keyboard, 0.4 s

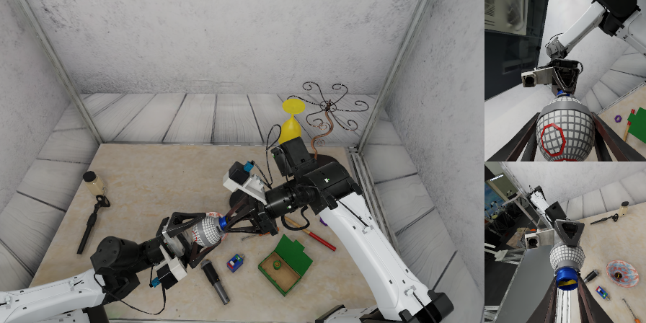R -28 518 286, -89 42 -19, -4 34 94, 28. L -77 538 280, 90 -38 20, 43 81 -40, 64. Camera 895, 0 75 66, 100 1 0

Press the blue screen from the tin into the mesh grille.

R> x7 L> d4 r2 x11
